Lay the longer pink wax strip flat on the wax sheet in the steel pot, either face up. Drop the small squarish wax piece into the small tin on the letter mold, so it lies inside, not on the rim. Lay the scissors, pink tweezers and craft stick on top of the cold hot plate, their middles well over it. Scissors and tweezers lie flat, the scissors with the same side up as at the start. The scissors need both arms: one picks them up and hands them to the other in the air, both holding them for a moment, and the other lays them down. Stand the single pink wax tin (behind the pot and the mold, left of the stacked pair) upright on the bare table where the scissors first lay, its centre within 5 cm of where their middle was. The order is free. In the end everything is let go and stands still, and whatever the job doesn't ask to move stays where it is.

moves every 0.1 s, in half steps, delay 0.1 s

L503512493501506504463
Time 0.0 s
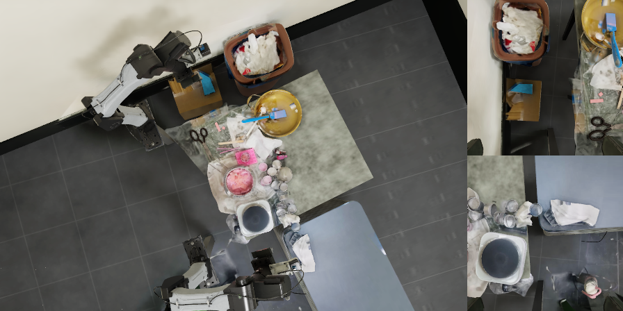C585 R530795186544588518537501407092 L463793349546587520538501408092

L505522489503514506463
L510556472506532515483
L515578462509548521500
L516600445512568525500
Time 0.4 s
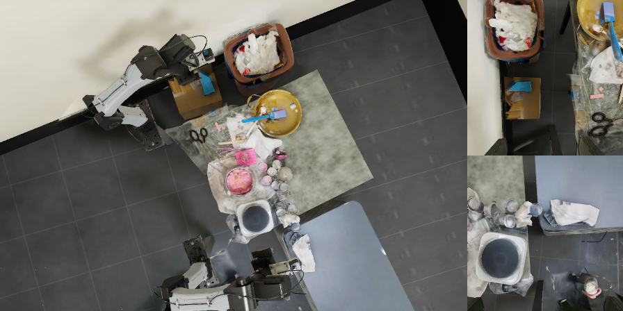C585 R530795186544588518537501407092 L464799346543589515530502405056

L518610441514580524500
L519618435514590524500
L519620433511594521500
L521624434507596519500
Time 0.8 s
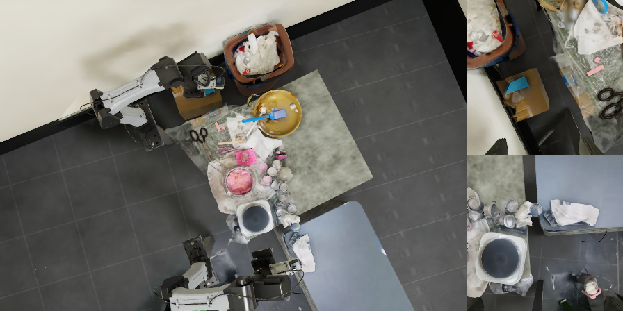C585 R530795186544588518537501407092 L468819336534594504489507401056

L523630432503598520500
L520626430498596514500
L518618431493594511500
L515602435491584507500
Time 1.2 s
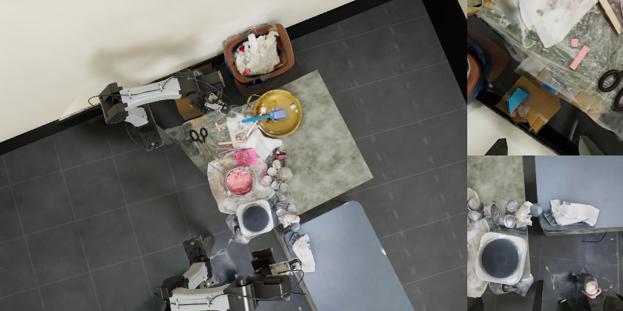C585 R530795186544588518537501407092 L472838327523597494449507414056

L514590441488576504500
L509572450488562502500
L506558457490554499500
L503540465490540499500
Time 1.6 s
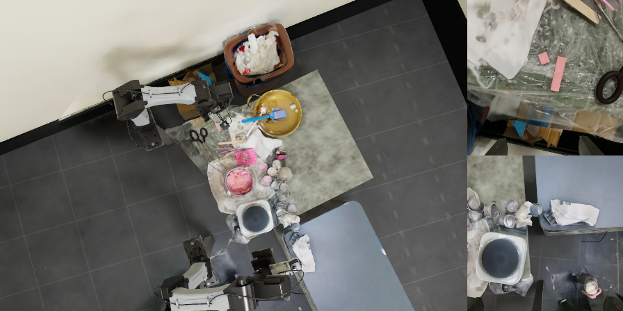C585 R530795186544588518537501407092 L475855319514598483419501441056

L502528471492530499500
L499516480492518499500
L498510484494512499500
L498508486494508499500
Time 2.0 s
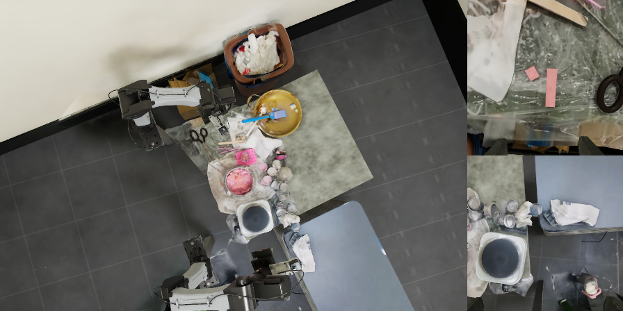C585 R530795186544588518537501407092 L476859317511597480412500452056

L496506486494506501500
L496506486494506501500
L496506488494504501500
L496506488494504501500
L496506488494504501500
L496506488494504501500
L496506488494504501500
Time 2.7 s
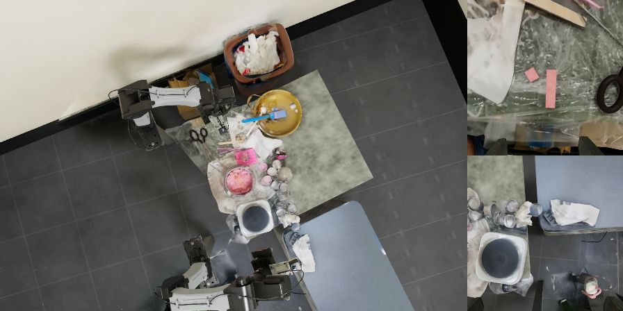C585 R530795186544588518537501407092 L476859317512597479411501454056

L497506490494504501500
L499504492
L499502496
hold
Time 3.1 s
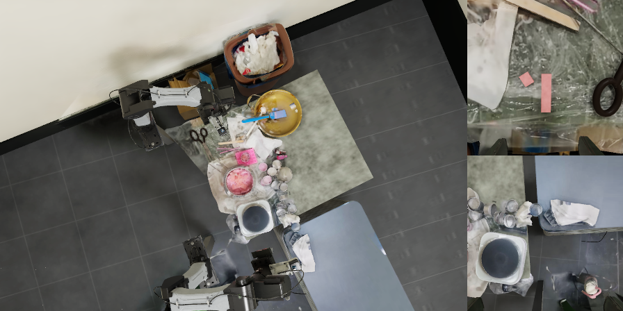C585 R530795186544588518537501407092 L475859315511597477411499455056

hold
hold
hold
L502510500502496502470
L502520500507494503470
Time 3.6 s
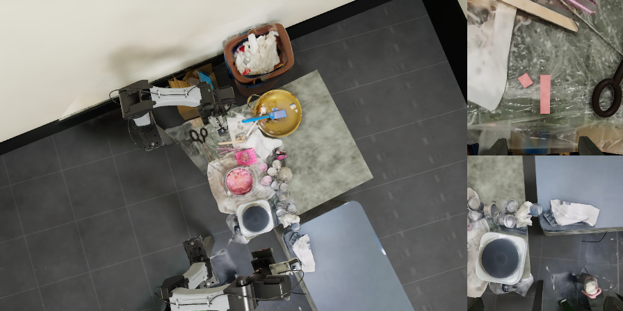C585 R530795186544588518537501407092 L475860315511597476411499455048

L503534492507494503486
L502546488507494503500
L499546490505494505500
L495542495505494505500
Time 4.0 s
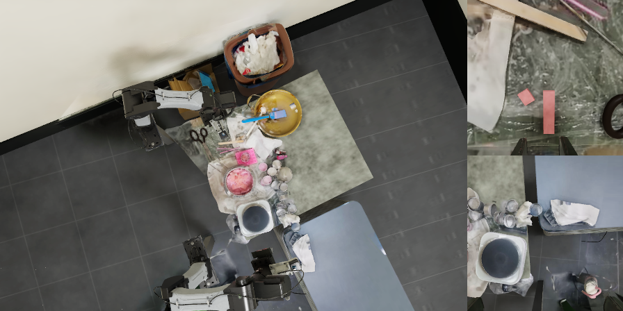C585 R530795186544588518537501407092 L477864313512597477410501456026

L498528502505494503500
L499518504505494503500
L498508500500496502500
L499502496498500500500
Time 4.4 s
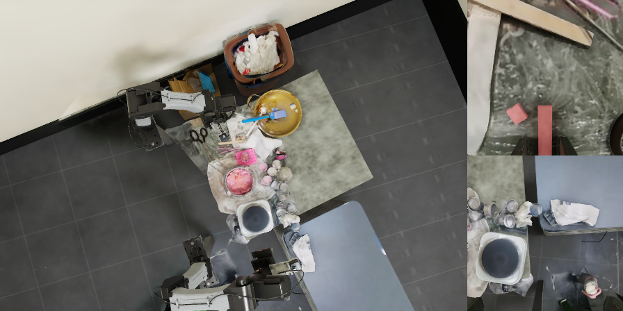C585 R530795186544588518537501407092 L477870311511597477410500456026

L499500496
L499500496
L499500496
L499502496
L499500496
L499500496
L499500496
L499500496
L499500496
L499502496
L499500496498500500474
L499500496498500500474
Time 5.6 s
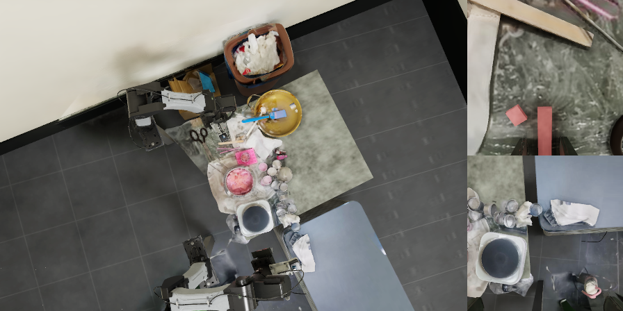C585 R530795186544588518537501407092 L477870311511597477410500456017

L498502498500500502492
L498502502500498502492
L498502502500498502492
L499502504
L499502504
L499500504
L499502504
L499502504
L499500504
L499500504
L499500504
L499502504
L499502506
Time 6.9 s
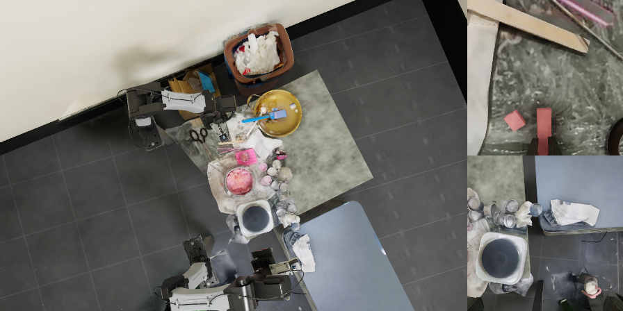C585 R530795186544588518537501407092 L477870310511596475410499456008

L512478512507498495492
L527454520512498488492
L527430520510494488492
L527408520510488486492
L526366510508484485492
L522336501508478487492
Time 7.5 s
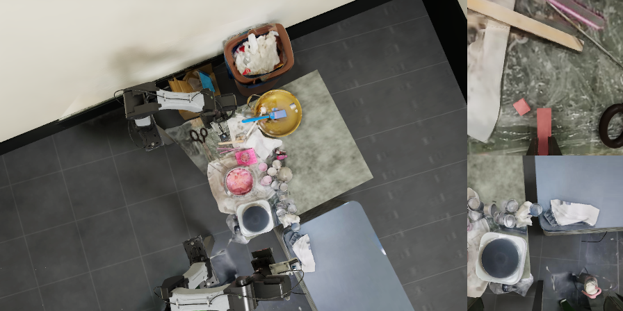C585 R530795186544588518537501407092 L477863311511597477411499455008

L544362455506476487492
L562404414505472491492
L566452380501470496492
L570476371502466498492
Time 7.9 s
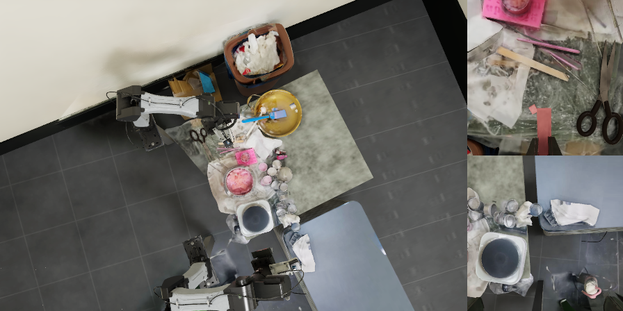C585 R530795186544588518537501407092 L483844299516596478413503451009

L572486368502462498492
L578484368501460494492
L574484370501460494492
L570486371501462496492
